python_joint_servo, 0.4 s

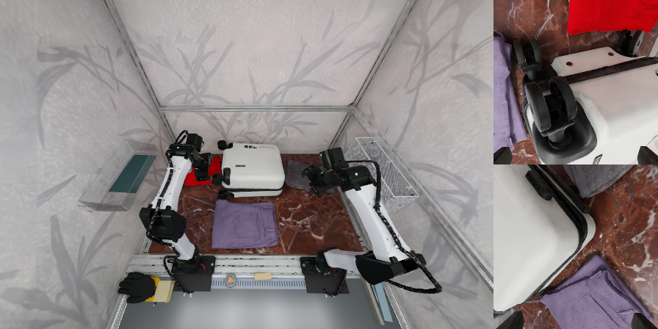R joints 15 75 94 -77 -6 65, 278 -212 309, 48 24 -84, -61 -60 -52, 77. L joints -5 98 106 -76 10 -98, 378 243 263, 37 -21 -91, 93 6 36, 88. Camera -113 46 892, 64 1 -77, 1 -100 -1
right.servo_j([0.258, 1.313, 1.632, -1.338, -0.111, 1.131])
right.gripper.move(0.077)
left.servo_j([-0.087, 1.716, 1.854, -1.320, 0.174, -1.715])
left.gripper.move(0.088)

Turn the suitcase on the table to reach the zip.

right.servo_j([0.261, 1.306, 1.630, -1.375, -0.092, 1.164])
right.gripper.move(0.079)
left.servo_j([-0.076, 1.718, 1.849, -1.432, 0.202, -1.696])
left.gripper.move(0.087)
